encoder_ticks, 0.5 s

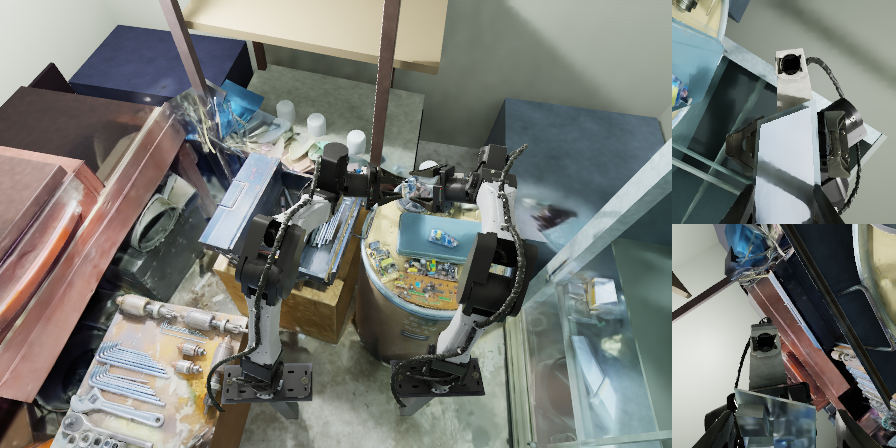R joints -17 100 80 -45 -65 58, 404 -167 360, 44 81 -39, -62 -5 -79, 61. L joints -23 113 77 22 68 -107, 390 -134 374, -3 -100 -10, 51 -10 85, 35. Camera -184 31 1135, 53 0 -85, -3 -100 -1
1850,3185,2956,1532,1314,2709,61,1789,3336,2923,2293,2822,826,35

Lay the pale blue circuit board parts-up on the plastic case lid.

1850,3187,2961,1532,1316,2707,60,1789,3336,2923,2293,2822,826,30
